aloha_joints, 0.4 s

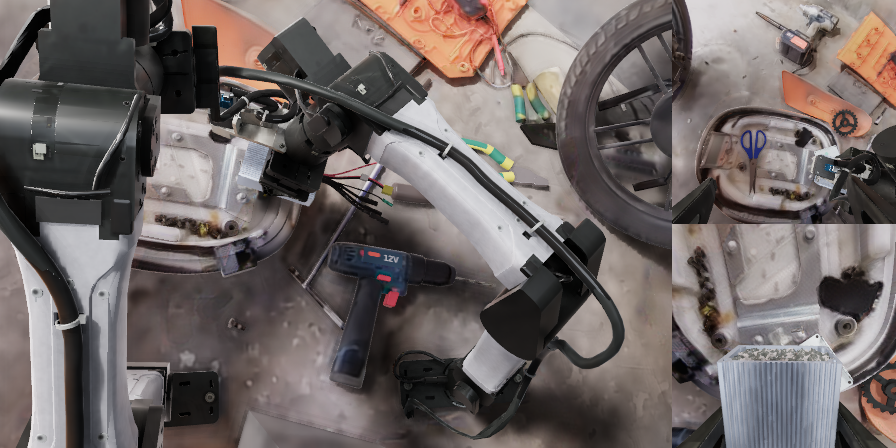R joints 40 111 102 -71 -11 -30, 289 58 150, 1 26 -97, 95 -30 -7, 65. L joints -4 83 114 -82 2 -6, 321 205 370, 63 -7 -77, 0 -100 9, 91. Camera 48 154 884, 21 -22 -95, -5 -98 21
[-0.064, 1.449, 1.986, -1.423, 0.043, -0.107, 0.99, 0.700, 1.936, 1.775, -1.240, -0.187, -0.529, 0.71]

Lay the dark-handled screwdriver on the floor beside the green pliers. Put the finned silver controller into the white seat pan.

[0.070, 1.541, 2.295, -1.548, -0.077, -0.199, 1.00, 0.794, 2.191, 2.149, -1.319, -0.153, -0.497, 0.26]
